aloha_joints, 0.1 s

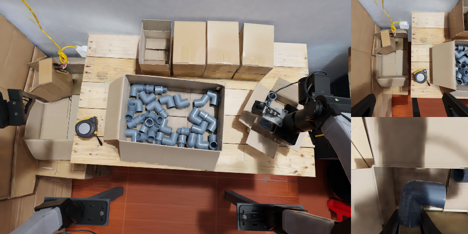R joints -4 93 63 -60 -5 -68, 274 -310 53, -1 11 -99, 89 -45 -6, 26. L joints 11 76 100 -83 6 10, 280 352 301, 50 0 -86, 0 -100 0, 92. Camera 154 -2 753, 21 0 -98, 3 -100 0
[0.198, 1.334, 1.744, -1.452, 0.106, 0.176, 1.00, -0.077, 1.620, 1.101, -1.055, -0.095, -1.179, 0.29]

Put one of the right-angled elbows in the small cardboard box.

[0.198, 1.334, 1.744, -1.452, 0.106, 0.176, 1.00, -0.080, 1.617, 1.063, -0.980, -0.122, -1.195, 0.21]
